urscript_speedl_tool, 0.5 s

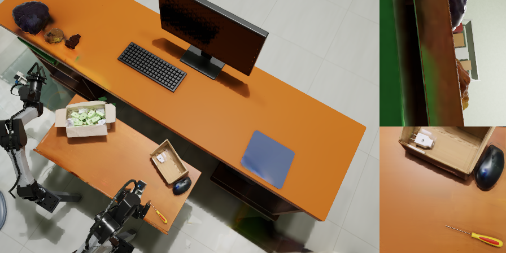R -211 1222 32, 25 86 44, 86 1 -50, 93. L -816 1401 721, 6 -11 99, 4 -99 -11, 51. Camera 1540, 0 96 26, 100 0 0

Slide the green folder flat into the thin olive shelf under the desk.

speedl(in_tool([0.000, 0.000, 0.000, 0.00, 0.00, 0.00]), a=5) # right
rq_move(0) # right
speedl(in_tool([-0.001, -0.041, -0.009, 0.14, -0.02, -0.02]), a=5) # left
rq_move(114) # left
